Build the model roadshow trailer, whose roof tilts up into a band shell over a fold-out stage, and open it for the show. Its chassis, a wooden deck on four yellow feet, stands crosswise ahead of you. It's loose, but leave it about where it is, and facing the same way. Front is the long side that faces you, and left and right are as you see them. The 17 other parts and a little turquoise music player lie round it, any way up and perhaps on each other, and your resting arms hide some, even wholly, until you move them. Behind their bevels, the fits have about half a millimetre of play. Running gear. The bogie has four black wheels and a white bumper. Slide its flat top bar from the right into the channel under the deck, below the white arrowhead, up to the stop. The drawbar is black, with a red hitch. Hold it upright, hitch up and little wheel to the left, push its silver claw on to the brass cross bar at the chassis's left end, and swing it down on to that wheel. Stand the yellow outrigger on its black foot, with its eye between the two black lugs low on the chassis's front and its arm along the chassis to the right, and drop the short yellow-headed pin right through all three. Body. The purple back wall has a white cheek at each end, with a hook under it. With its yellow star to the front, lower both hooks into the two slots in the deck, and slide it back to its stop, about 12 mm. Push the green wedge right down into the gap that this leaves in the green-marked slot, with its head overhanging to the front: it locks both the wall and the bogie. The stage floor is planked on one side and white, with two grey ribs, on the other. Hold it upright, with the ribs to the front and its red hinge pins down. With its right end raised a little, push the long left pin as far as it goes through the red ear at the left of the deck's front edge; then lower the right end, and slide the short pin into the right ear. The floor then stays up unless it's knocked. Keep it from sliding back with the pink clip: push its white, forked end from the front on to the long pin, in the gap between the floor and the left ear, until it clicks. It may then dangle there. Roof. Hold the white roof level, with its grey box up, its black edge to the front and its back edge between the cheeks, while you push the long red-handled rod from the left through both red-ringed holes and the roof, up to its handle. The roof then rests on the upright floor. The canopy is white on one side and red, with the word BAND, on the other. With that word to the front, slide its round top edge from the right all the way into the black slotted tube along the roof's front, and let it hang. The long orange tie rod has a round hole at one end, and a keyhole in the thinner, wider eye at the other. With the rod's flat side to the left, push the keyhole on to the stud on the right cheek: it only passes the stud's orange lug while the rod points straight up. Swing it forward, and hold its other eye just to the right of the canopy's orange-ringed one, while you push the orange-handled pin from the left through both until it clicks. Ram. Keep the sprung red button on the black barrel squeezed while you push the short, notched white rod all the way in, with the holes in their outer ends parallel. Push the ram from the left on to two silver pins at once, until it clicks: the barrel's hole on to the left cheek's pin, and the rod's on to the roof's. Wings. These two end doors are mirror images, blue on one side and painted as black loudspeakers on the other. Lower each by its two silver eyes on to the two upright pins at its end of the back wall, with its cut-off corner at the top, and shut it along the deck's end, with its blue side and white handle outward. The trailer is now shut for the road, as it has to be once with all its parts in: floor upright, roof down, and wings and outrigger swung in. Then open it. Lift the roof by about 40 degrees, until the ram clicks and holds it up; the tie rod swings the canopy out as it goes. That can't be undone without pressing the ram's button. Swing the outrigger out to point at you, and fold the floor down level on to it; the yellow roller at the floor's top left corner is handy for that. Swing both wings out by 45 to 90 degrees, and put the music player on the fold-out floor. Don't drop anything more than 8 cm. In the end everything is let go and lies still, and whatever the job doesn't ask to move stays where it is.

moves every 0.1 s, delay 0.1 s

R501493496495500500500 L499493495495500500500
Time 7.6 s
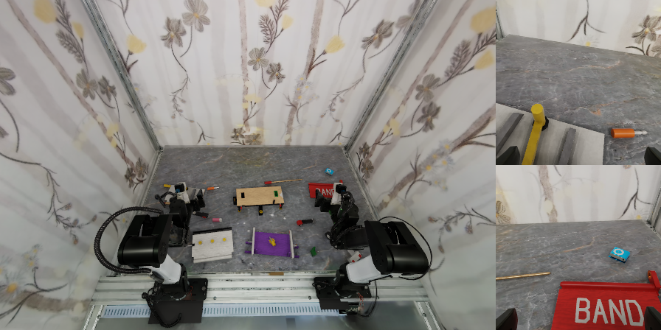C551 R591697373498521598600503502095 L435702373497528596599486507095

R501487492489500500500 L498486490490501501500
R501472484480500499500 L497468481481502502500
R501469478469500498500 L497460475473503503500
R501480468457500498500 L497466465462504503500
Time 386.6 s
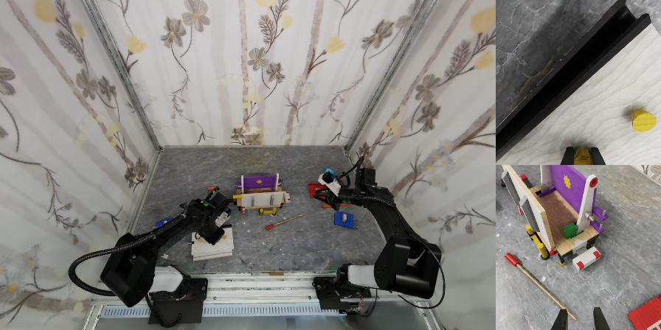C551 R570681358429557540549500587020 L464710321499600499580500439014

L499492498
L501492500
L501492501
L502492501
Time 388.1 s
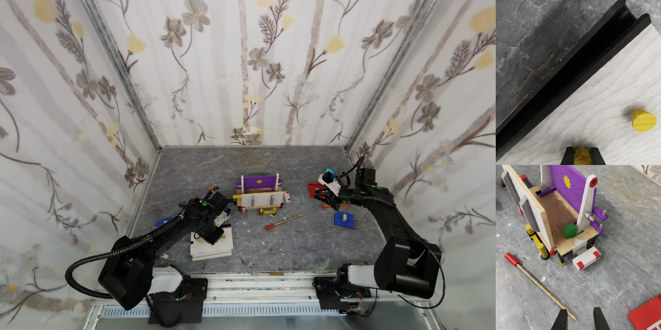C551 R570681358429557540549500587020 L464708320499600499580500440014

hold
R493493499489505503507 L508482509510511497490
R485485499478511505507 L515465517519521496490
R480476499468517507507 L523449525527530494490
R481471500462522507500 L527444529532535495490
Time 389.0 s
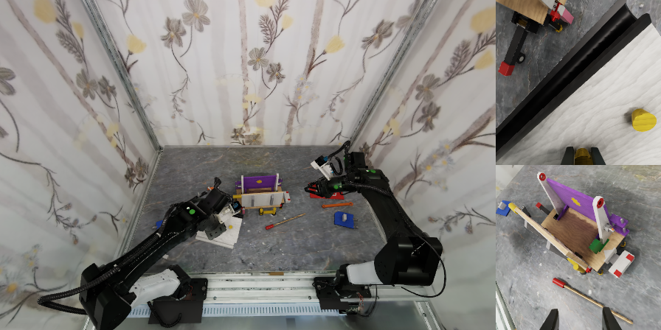C551 R557668358428565525564548560034 L474685329518591537544526414014

R482477492452527507500 L542440537540540494490
R481477491452527507500 L546437537541540493490
R480477491453527506505 L550434536541541492490
R479476490453526507505 L553431535542541490490
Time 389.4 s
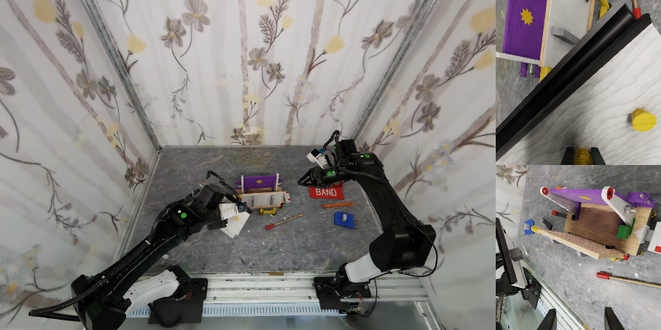C551 R550660358427567512568571518038 L483672337538576553513552416014

R477475490453526507505 L559429534543542489490
R475473490453526508500 L564431532543543489490
R473473490453525509505 L570441527539539490490
R472473490453525509500 L571449521536534490490
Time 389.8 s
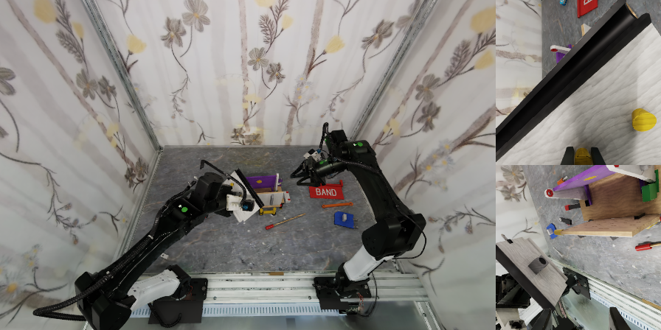C551 R541653357424565501562573471044 L497659346562556555490575435014

R469474491453525509506 L553459513527523490490
R466475492454525509505 L536464507520515491490
R463483493461521508507 L520467504515509492490
R461490497469518507505 L515470504513506492490
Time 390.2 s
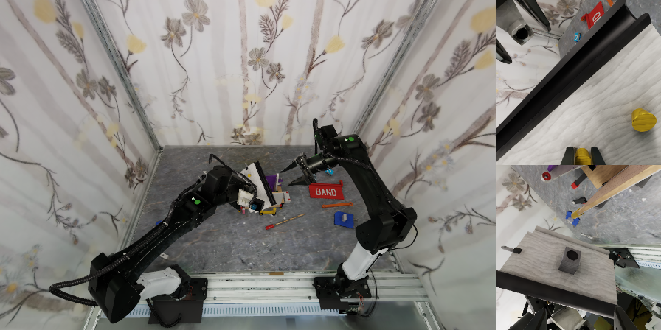C551 R530647354418557491546555430053 L507656349572547552482584448014

R469497501481513505500 L513475503510506493490
R479499503490509503500 L513478502509505493490
R491493505498506502500 L512479502508505494490
R497489504503504502500 L512479502508505494490
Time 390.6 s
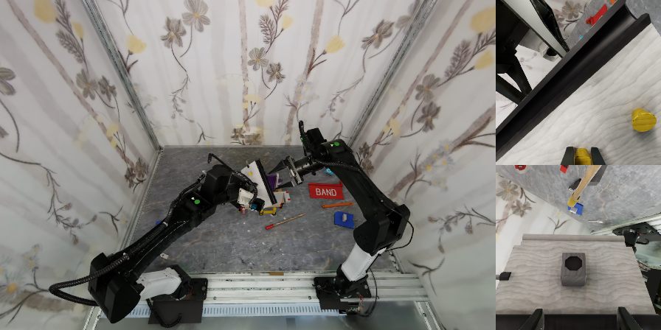C551 R522650353416554488538541417055 L508654349572546552483585450014

R500489502504502502500 L511479502508504494490
R501490500504501502500 L511480503508504494490
R501490499504501501500 L511480503508504494490
R502490498504501501500 L511480503508504494490
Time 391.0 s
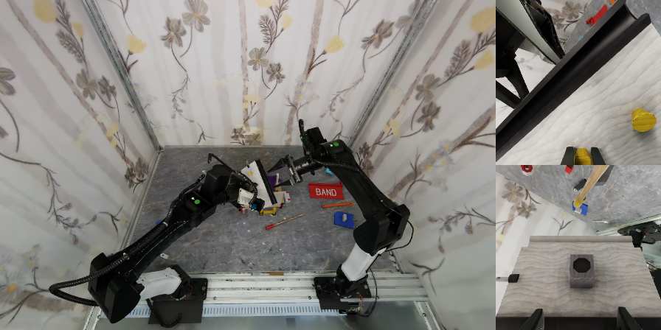C551 R521649354416553489536540416055 L508654349573546552483585450014

R502490498504500501500 L511480503508504494490
R502490498504500501500 L511480503508504494490
R502490498504500501500 L511481502507504494490
R502490497504500501500 L509484502506503495490
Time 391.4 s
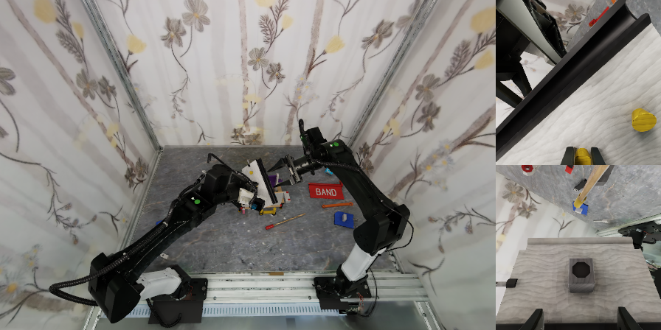C551 R521649355416553490536540416055 L509652350575542551483587453014

R502491498504500501500 L506488502505502496490
R502490498504500501500 L504491502504501498490
R502490498504500501500 L503493502503501498490
R502490498504500501500 L503494502502501498490
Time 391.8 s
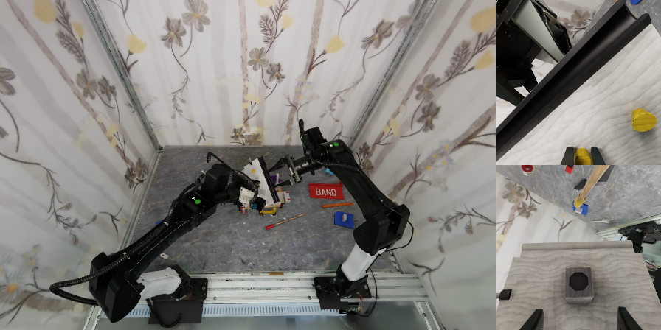C551 R521649355416553490536540416055 L510651350576540551484588455014

R502490498504500501500 L503494502
R502490498504500501500 L502494502
R502491498504500501500 L502494503
R502492498504500501500 L502493503503500498490
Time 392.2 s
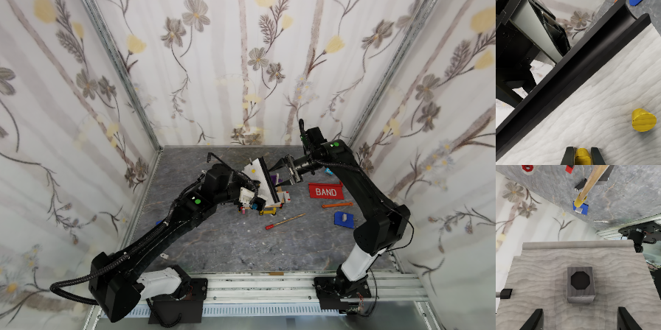C551 R521649354416553490536541416055 L510651349576540551484588455014

R501494499 L502493503503500498490
R501497501 L502493503502499498490
L502494503
L501494503
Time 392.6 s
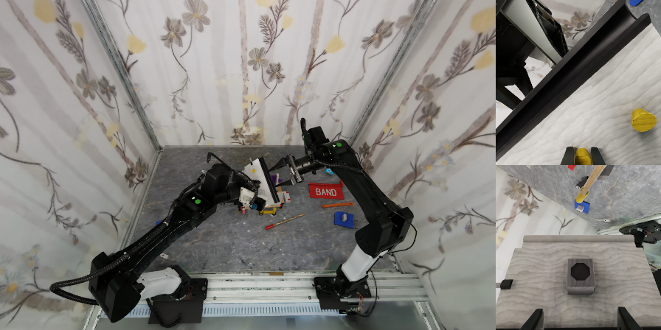C551 R522647353415552491535543417055 L510651349577540551484588455014

L501494503
L501494503
L501494503
R494503501 L501494503
R489506501 L501494503
R487508501 L501495503
R488510501 L501496503
R490510502 L501498502
